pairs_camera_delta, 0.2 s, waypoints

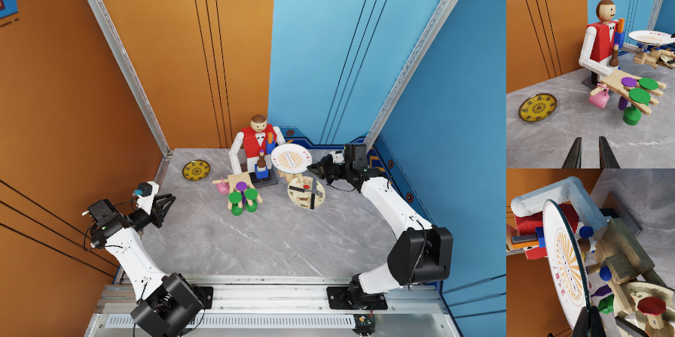R 227 -3 828, -64 -10 76, 40 80 44, 4. L -279 100 701, 55 -46 70, 82 44 -36, 17. Camera 885, -1 -64 -77

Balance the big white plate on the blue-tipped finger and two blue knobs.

R: position x=+0 y=+4 z=+4 rotation rx=+0.2 ry=-0.2 rz=+0.2 grip=-4 | L: position x=+0 y=+0 z=+0 rotation rx=+0.0 ry=-0.1 rz=+0.1 grip=-1
